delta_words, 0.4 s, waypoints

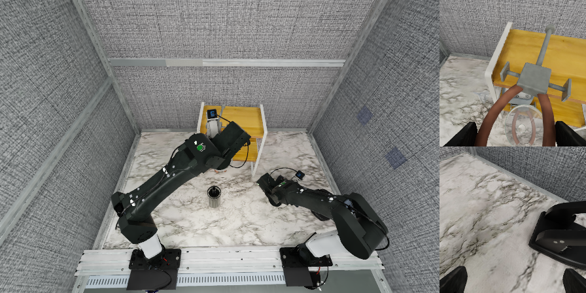R 355 767 406, 69 49 54, 63 -5 -77, 91. L -19 478 448, -13 47 87, 98 -4 17, 76. Camera 882, 1 76 65, 100 -1 0

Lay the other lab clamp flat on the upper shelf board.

R right 44 down 16 near 14 tipaway 6 cw 11 tipright 6 open 1 L right 30 down 20 away 4 tipaway 3 ccw 9 tipleft 3 close 41
